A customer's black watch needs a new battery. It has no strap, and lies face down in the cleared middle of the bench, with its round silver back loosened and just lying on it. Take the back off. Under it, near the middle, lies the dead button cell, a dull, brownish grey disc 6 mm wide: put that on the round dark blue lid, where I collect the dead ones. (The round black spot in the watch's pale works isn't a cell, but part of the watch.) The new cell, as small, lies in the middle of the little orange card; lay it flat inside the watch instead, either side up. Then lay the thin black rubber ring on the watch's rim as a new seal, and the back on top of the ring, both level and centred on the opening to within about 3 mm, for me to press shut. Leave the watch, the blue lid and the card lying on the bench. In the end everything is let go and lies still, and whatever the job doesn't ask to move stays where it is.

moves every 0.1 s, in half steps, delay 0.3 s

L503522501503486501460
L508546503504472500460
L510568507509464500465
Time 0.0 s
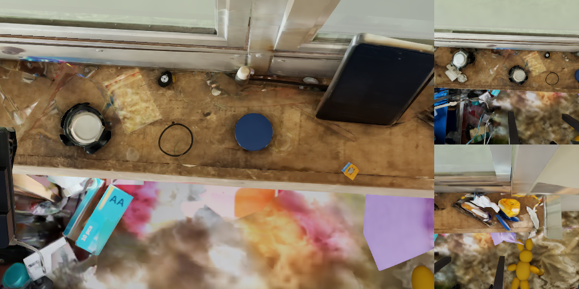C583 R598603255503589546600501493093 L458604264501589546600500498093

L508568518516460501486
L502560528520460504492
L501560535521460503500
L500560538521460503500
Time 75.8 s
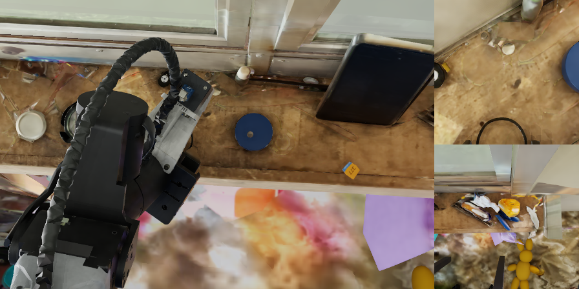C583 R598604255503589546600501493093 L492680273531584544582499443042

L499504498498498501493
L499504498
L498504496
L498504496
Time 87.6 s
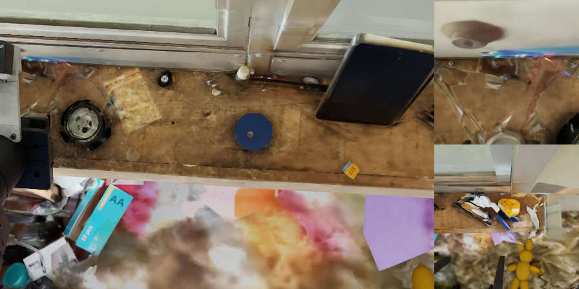C583 R598604255503589546600501493093 L452678279504584554600500493042

L503512488
L503512488
L503510488
L503508492
L502504495
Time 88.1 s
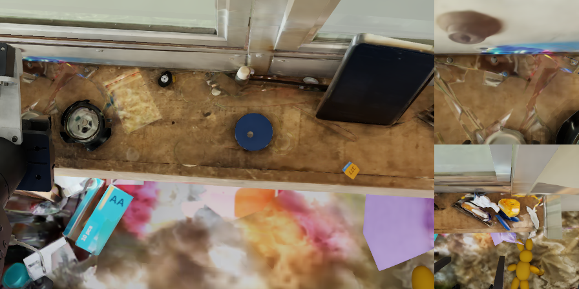C583 R598604255503589546600501493093 L452679278504584554600500493042

L502506495
L502504495
L502504495497500499487
L501504493497500499487
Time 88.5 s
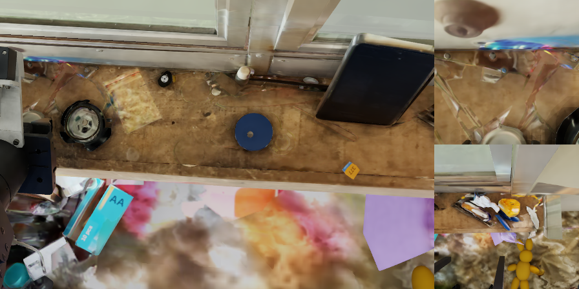C583 R598604255503589546600501493093 L452680278504584554600500493042

L502504495497500499492
L504504494
L502504495
L502504495
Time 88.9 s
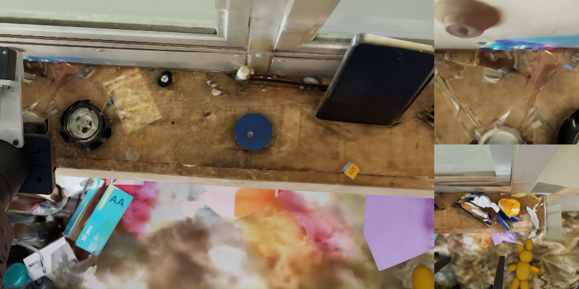C583 R598604255503589546600501493093 L452680278504584554600500493033

L500498500497500499506
L499492507
L499492507
L499492507
L498492510
L498492510
L498492510
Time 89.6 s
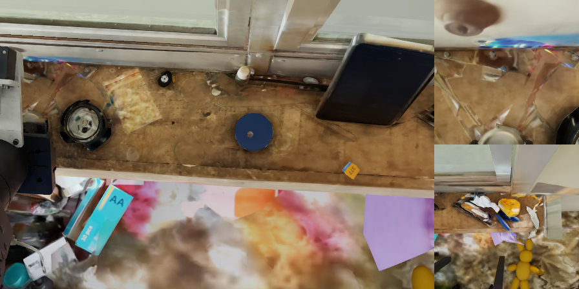C583 R598604255503589546600501493093 L452680278504585553600499494033

L498492510
L498492510
L498492510
L498494510
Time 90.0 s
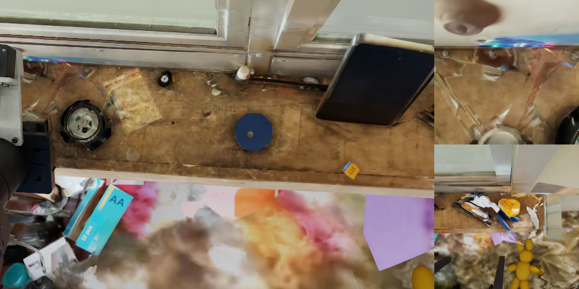C583 R598604255503589546600501493093 L452679277504586551600499494033

L498494510
L497494508
L497494508
L499494507
L498494505
L498496505
L499496503
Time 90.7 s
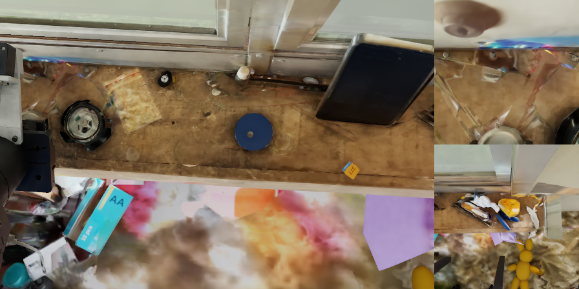C583 R598604255503589546600501493093 L452679278504586551600499494033

hold
hold
hold
L500478504503504501500
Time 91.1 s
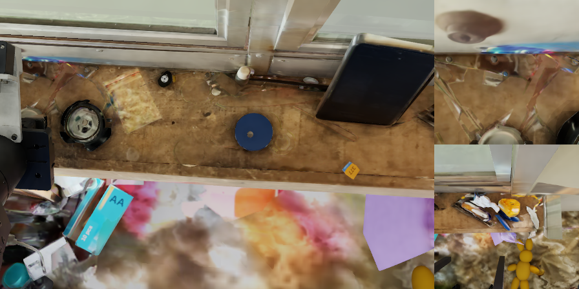C583 R598604255503589546600501493093 L452679279504585552600499494033

L500456509504508500500
L521438501507516501500
L544432490504522500500
L565458478503526501500
L571486478499526498500
L562506477497522499500
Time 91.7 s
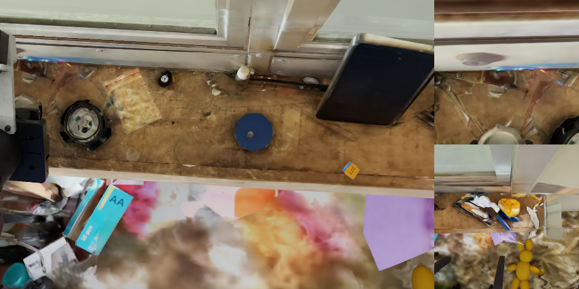C583 R598604255503589546600501493093 L452672281505583556600500491033

L545518474495514498500
L534522478496514500500
L525522482500512500500
L520522486503514501500
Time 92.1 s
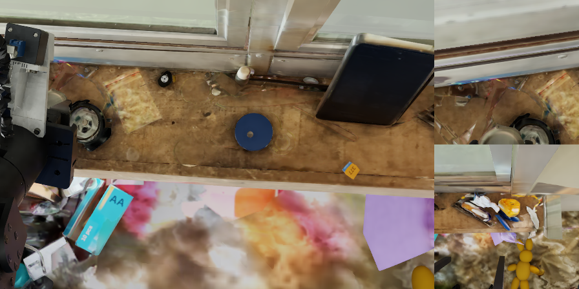C583 R598604255503589546600501493093 L462667281511581558598501480033

L521522488503514501500
L520518491503514501500
L516522492503514501500
L511528490503516501500
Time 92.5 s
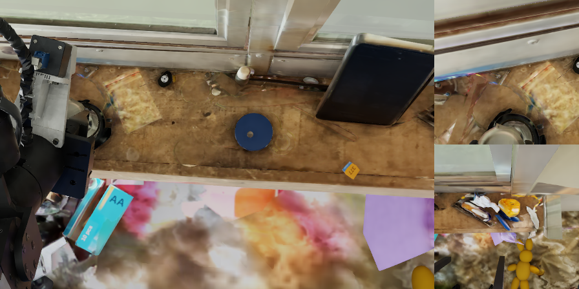C583 R598604255503589546600501493093 L465670279514581557597501475033

L508532489501516502500
L506526489500512500500
L505516491500510500500
L504512489500506500500
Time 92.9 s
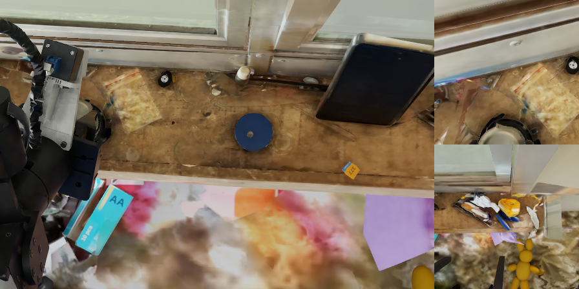C583 R598604255503589546600501493093 L467671279516580558595502470033

L501514488
L500514487
L500516487
L500514487
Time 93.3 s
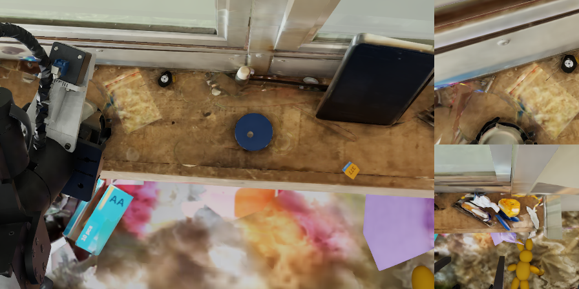C583 R598604255503589546600501493093 L468672280518579559594503467033

L498508492
L498504496
hold
hold
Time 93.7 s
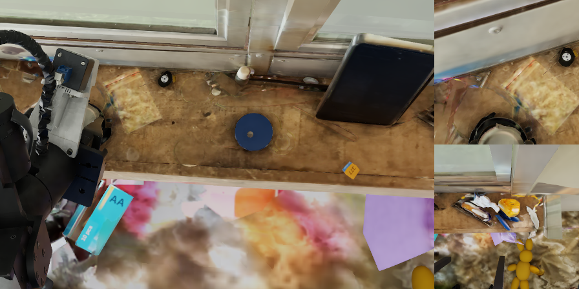C583 R598604255503589546600501493093 L468673278519579558594502466033

hold
L496504502
L492508502
L492510502
L496510502
L501504502
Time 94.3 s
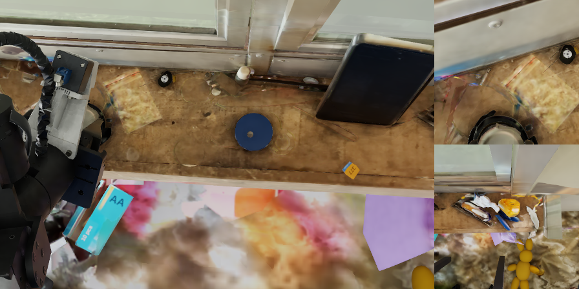C583 R598604255503589546600501493093 L468674278519580557594502466033

hold
hold
hold
hold
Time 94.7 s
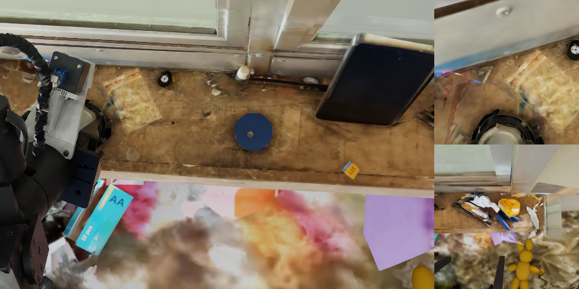C583 R598604255503589546600501493093 L467676278519580557594502466033

hold
L502496499
L500494500
L504492500
L506492499
L506494499
L504498500
L504498500
L504498500
L504498500
L504498500
L502498499
hold
L498496501
L498496501
